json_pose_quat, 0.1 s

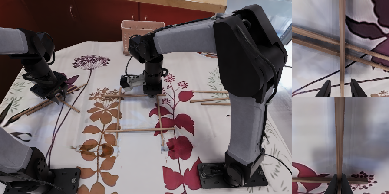R 296 -51 28, -1 -1 -100, 100 -1 -1, 6. L 281 298 37, -2 0 -100, 84 -54 -2, 32. Camera -80 -2 545, 58 -4 -82, -4 -100 2
{"right": {"position": [0.296, -0.051, 0.028], "rotation": [0.000, -0.712, -0.702, 0.008], "gripper": 0.006}, "left": {"position": [0.281, 0.298, 0.037], "rotation": [0.004, -0.877, -0.480, 0.009], "gripper": 0.032}}

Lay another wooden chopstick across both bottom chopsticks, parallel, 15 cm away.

{"right": {"position": [0.299, -0.051, 0.019], "rotation": [-0.003, -0.705, -0.709, 0.004], "gripper": 0.000}, "left": {"position": [0.284, 0.295, 0.024], "rotation": [0.003, -0.876, -0.482, -0.003], "gripper": 0.033}}
